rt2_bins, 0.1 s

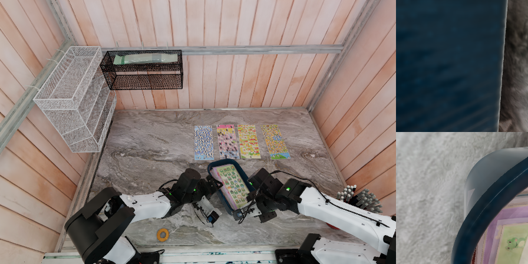R 156 -129 82, 13 28 -95, 91 34 22, 8. L 235 2 72, 34 -72 -60, -26 55 -80, 88. Camera -108 68 874, 63 -1 -78, -2 -100 -1

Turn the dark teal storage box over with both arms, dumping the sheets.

0 128 128 128 128 128 128 255 130 124 124 129 128 128 22
